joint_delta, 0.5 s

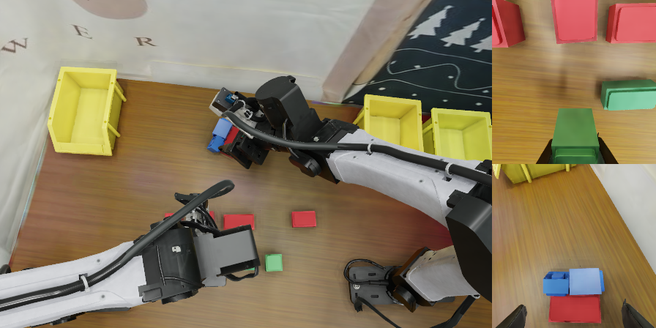R joints 41 99 52 1 -14 -15, 300 10 79, 34 64 -69, 88 -47 0, 78. L joints -78 85 56 -60 3 -77, 43 70 81, -4 -4 -100, -2 -100 4, 31. Camera 49 -2 728, 27 -2 -96, -2 -100 1

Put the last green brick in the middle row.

R500532480536505501499 L497532497522483489469
